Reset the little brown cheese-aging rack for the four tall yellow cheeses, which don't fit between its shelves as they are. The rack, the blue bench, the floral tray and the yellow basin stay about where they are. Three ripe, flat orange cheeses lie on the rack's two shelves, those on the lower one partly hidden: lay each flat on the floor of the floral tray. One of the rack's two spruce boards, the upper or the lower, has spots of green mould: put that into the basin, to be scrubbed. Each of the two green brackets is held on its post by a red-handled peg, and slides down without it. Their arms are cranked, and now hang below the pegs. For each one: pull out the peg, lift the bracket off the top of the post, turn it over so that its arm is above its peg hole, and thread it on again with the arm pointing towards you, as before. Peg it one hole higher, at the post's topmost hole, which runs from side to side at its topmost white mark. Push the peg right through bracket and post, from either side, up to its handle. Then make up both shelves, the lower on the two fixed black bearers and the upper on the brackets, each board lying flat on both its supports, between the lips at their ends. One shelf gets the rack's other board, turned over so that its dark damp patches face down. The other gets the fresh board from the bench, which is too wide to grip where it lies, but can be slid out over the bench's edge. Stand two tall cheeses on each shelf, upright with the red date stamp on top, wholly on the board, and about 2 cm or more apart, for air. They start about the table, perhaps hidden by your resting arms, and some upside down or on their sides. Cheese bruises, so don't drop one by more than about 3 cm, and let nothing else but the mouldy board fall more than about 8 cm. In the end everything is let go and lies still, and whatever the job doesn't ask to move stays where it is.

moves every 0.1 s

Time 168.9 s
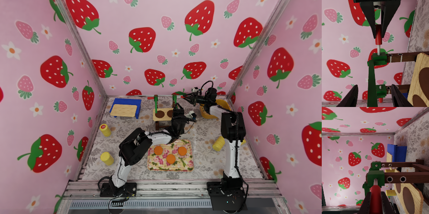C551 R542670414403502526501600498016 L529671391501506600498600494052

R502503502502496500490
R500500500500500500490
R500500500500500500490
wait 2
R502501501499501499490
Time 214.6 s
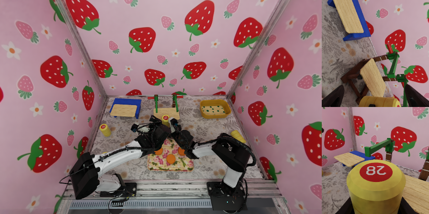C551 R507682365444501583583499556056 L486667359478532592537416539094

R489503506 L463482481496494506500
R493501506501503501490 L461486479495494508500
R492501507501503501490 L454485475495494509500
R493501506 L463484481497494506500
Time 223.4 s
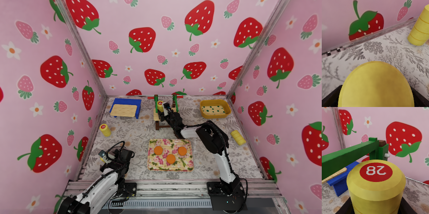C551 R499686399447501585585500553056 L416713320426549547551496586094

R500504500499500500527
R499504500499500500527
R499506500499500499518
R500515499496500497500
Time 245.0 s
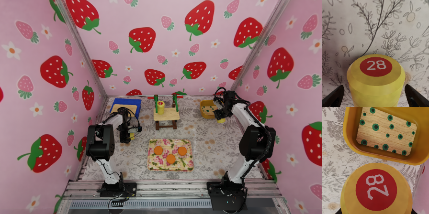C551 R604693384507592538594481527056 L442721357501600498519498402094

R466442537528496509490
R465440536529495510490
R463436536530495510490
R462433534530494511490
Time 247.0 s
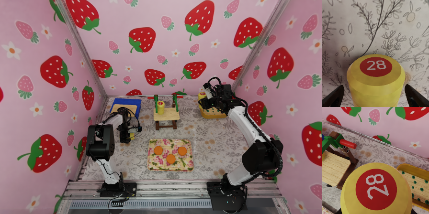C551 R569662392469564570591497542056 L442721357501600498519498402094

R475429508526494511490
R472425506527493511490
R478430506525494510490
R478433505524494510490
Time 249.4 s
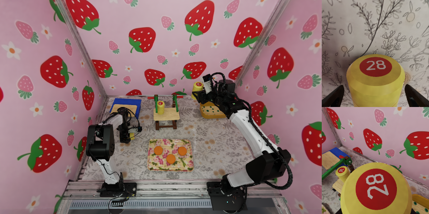C551 R553636389449535578584500555056 L442721357501600498519498402094

R501487505506501501490
R501494504503501500490
R501500503
R501503502
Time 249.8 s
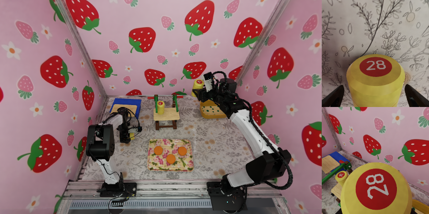C551 R553633390449531580584498555056 L442721357501600498519498402094

R501504501
R501504501
R501505501
R501504501
R501504501
R500504501
R500504501
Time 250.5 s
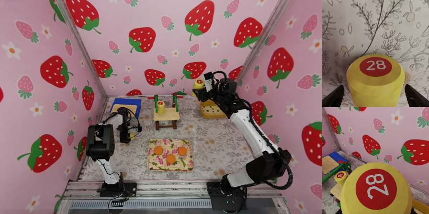C551 R553633391449531580584498554056 L442721357501600498519498402094

R500504500
R500504500
R500504500
R500503500
R499503501
R499502501
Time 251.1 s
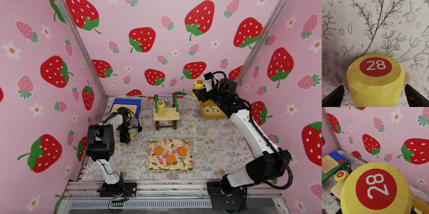C551 R553633391449532580584498554056 L442721357501600498519498402094

hold
hold
hold
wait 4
L500500500500500500460
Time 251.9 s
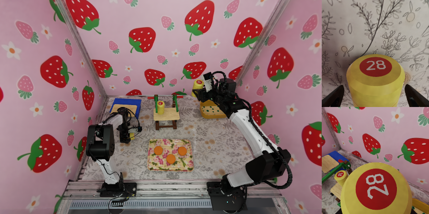C551 R553633391449532580584498554056 L442721357501600498519498402094

L500500500500500500460
L500500500500500500471
L500500501501500500491
L500500501501500500492
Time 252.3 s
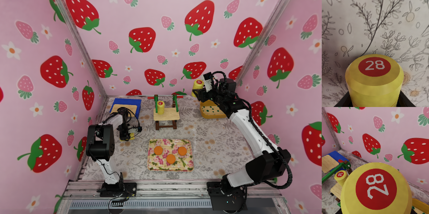C551 R553633391449532580584498554056 L442721357501600498519497402056

L500500501501500500492
hold
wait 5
L500490501
L500480501500500501487
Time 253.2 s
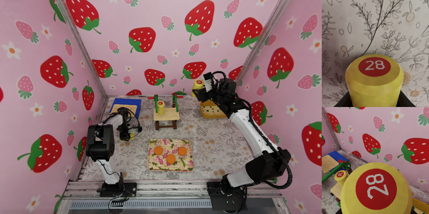C551 R553633391449532580584498554056 L442721356501600498519498402056

L505472504504499503490
L510464508508498505490
L517463516517496507490
L522466521522494508490
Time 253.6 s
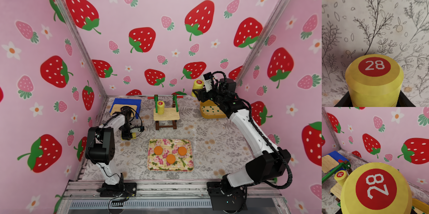C551 R553633391449532580584498554056 L447716357497600504518504402056

L524472523526491507490
L524477522527489506490
L523476522529487503490
L524471526532486501490
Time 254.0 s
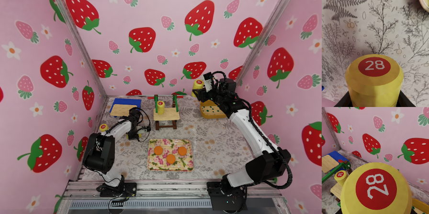C551 R553633391449532580584498554056 L457713357491597522521523405056

L525466527534486498490
L527463527534486495490
L527461525534486492490
L527459524534485490490
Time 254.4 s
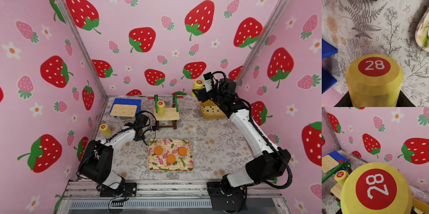C551 R553633391449532580584498554056 L466709359491590543528544415056

L527457521534486487490
L527455520534486485490
L526452517534486482490
L527450516533486480490
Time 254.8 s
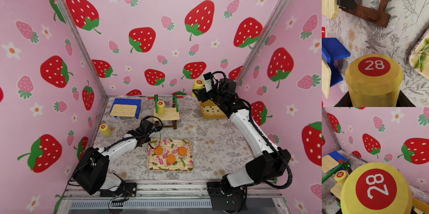C551 R553633391449532580584498554056 L475704358496579561538558428056

L526448514532486478490
L525447512532486476490
L524447511530486473490
L523447511529487472490
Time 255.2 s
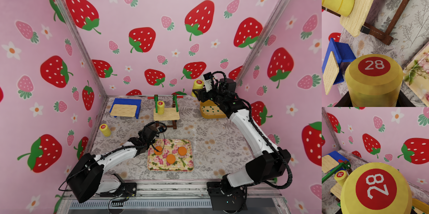C551 R553633391449532580584498554056 L482699356503568573550562440056

L525447514528487470490
L527447516527487468490
L530448519526488467490
L532448521526488466490
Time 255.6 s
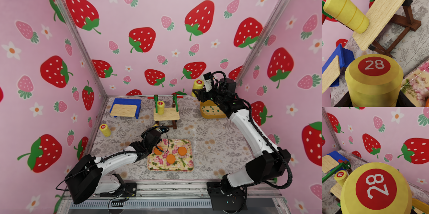C551 R553633391449532580584498554056 L492693356512553584567558454056

L534452525525489465490
L536457527523490465490
L537459530522490464490
L538457531522491463490
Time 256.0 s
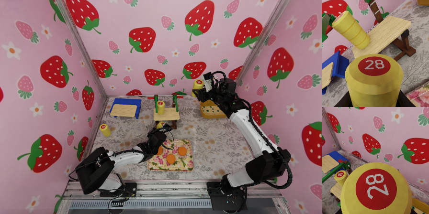C551 R553633391449532580584498554056 L501691360517542589579548462056

L539455530522492461490
L537451529522492461490
L530446525521493464490
L526445522520493466490
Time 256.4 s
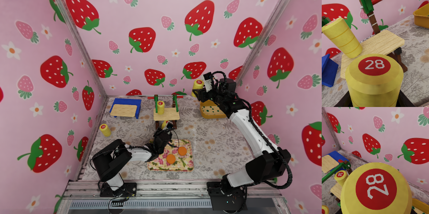C551 R553633391449532580584498554056 L512693365522529593589532468056

L522448519519494468490
L521453518518494470490
L517457515516495473490
L514458513515495474490
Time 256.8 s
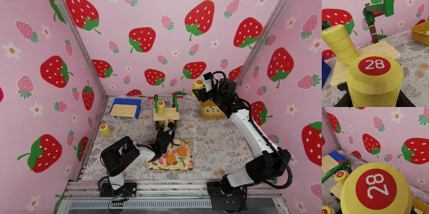C551 R553633391449532580584498554056 L516692367524521595593522472056

L513457513514496475490
L514458512514496475490
L512461511513496477490
L511462510512496478490
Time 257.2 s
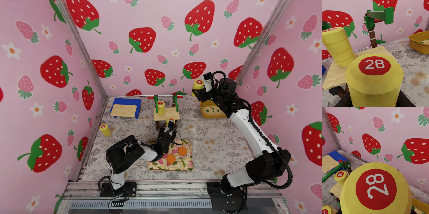C551 R553633391449532580584498554056 L519691368525514596595513473056

L510463509512496479490
L508463509511496481490
L506463509511497483490
L504464508510497485490
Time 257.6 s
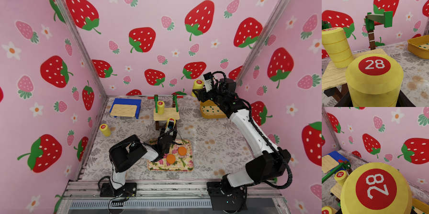C551 R553633391449532580584498554056 L521690369525511596596509474056

L504464508510497486490
L503466508509497487490
L503467508509497487490
L503470507508497488490
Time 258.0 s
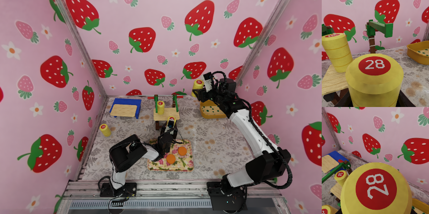C551 R553633391449532580584498554056 L521687370525507597597506475056

L502477504506498490490
L500486502504499494490
L499493501502500497490
L500497500
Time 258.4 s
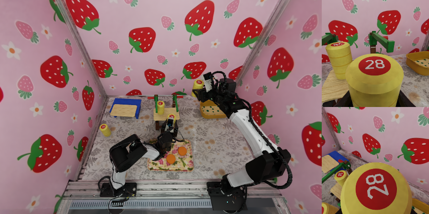C551 R553633391449532580584498554056 L522681371523500597597499477056

hold
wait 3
L500502506
L500502513
L501502519
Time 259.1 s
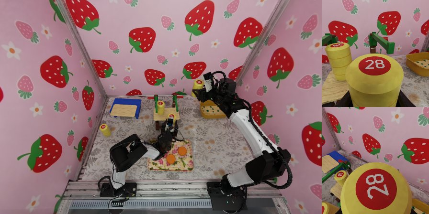C551 R553633391449532580584498554056 L522681372523499597597498477056

L500502523
L501504523
L502505522
L504506522498502502490
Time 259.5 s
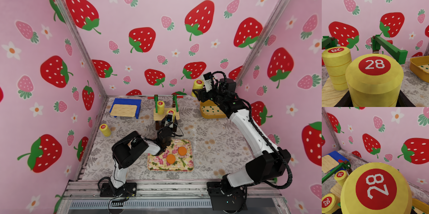C551 R553633391449532580584498554056 L521680379522498598598498478056

L503507522498502502490
L503507522498502502490
L502507522498502502490
L503507521498502502490
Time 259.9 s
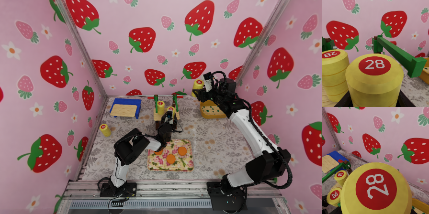C551 R553633391449532580584498554056 L521681386521498598598498479056

L503506520498502502490
L505506519498502502490
L506506517498502502490
L505506512498502501490
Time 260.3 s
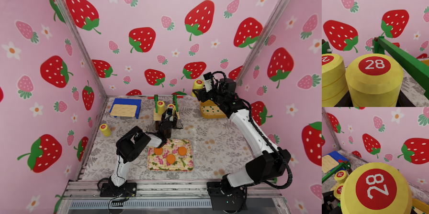C551 R553633391449532580584498554056 L522681391522499598598498478056

L504506510
L503506510
L503505510
L502504507
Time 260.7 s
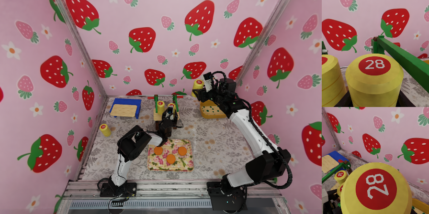C551 R553633391449532580584498554056 L523682394522499598597497478056

L501504504
L502506503
L503509503
L503509503
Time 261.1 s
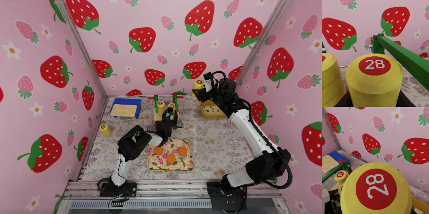C551 R553633391449532580584498554056 L523684394522500598597498478056

L503509502
L503506502
L503505501
L503505501
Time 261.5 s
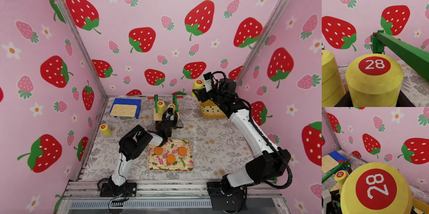C551 R553633391449532580584498554056 L523685394522500598597498478056

L503504501
L502505501
L502504501499501501527
L502504501499501501527
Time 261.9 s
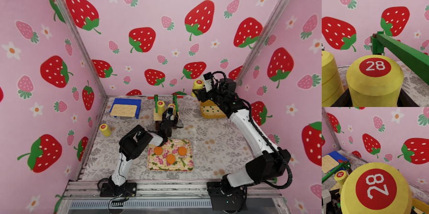C551 R553633391449532580584498554056 L524683395522498597597497478072

L502506500499501502519
L500512499497501503500
L499515499496500504500
L499514499496500504500
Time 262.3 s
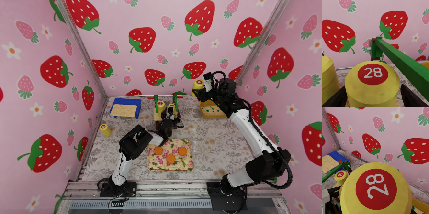C551 R553633391449532580584498554056 L524682395523497597597496477081

L499514499497500504500
L499512499497500503500
L498509499498500503500
L498506499
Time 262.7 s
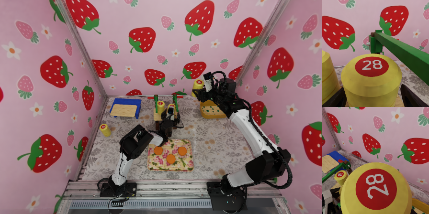C551 R553633391449532580584498554056 L524685395523499597597497477081

L498502499
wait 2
L500498500
L500498500
L500498500
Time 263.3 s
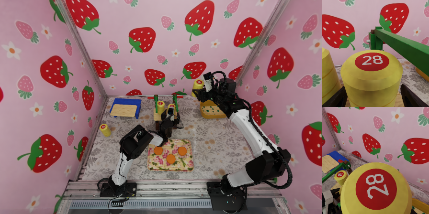C551 R553633391449532580584498554056 L524686394523501597597499477081

L500498500
L500498500
L500498500
L499498500
L500498500
L500498500
L500498500
L500498500
hold
L500498500
L500498500
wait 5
L498498494
L497497488
L496497482
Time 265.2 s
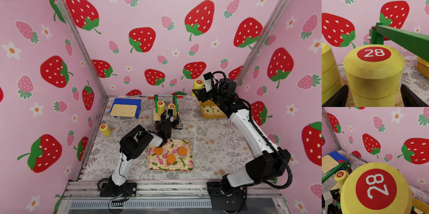C551 R553633391449532580584498554056 L523689393523502597597500477081

L495490480
L496482474502500497500
L495479471503499496500
L495481464503499496500
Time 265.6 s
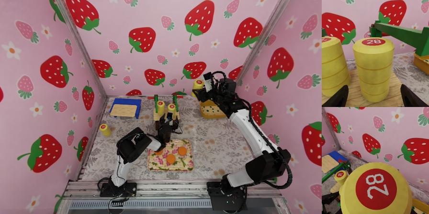C551 R553633391449532580584498554056 L522688385524503597597500476081

L497483459503499497500
L491487457503498502477
L484488459503497506477
L482489472503496506487
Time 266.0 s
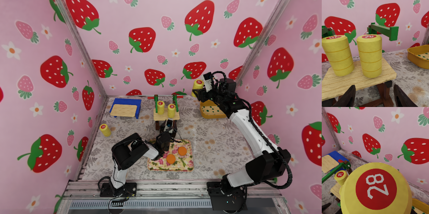C551 R553633391449532580584498554056 L521687372526503597597504474060

L474492481504496511500
L467497486505496517500
L459503489505497522500
L456502495505497524500
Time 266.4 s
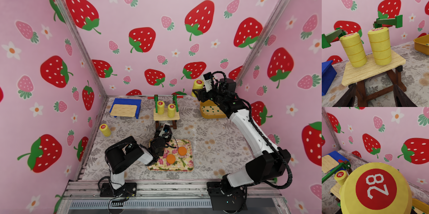C551 R553633391449532580584498554056 L509689365522505597595523477059

L457499506506497524500
L460498512506499523500
L474497511505501518500
L475499512504502517500
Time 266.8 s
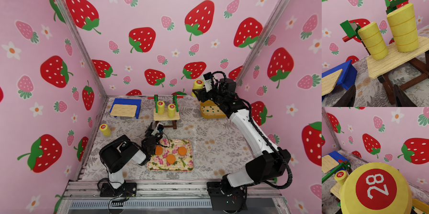C551 R553633391449532580584498554056 L495692369516507598588544483059

L475498512504504518500
L475499512503503516500
L471500511503503517500
L472499510503504518500
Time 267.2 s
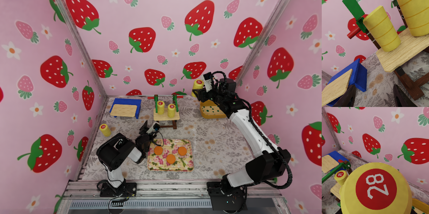C551 R553633391449532580584498554056 L484694374514509599579559483059

L475499508503504516500
L472499507503504517500
L472499505503505519500
L474499503503504517500
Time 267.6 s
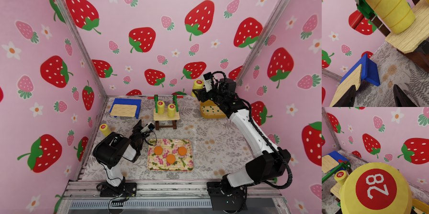C551 R553633391449532580584498554056 L472697376512512599567572483059

L472498501503504518500
L472498500503505519500
L474497499503505517500
L473498500503505518500
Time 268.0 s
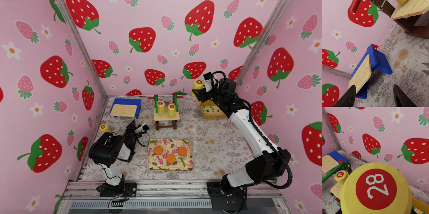C551 R553633391449532580584498554056 L460699377509515598553583483059

L473498500503506520500
L477498500503506517500
L476499504503506518500
L475501507502506520500
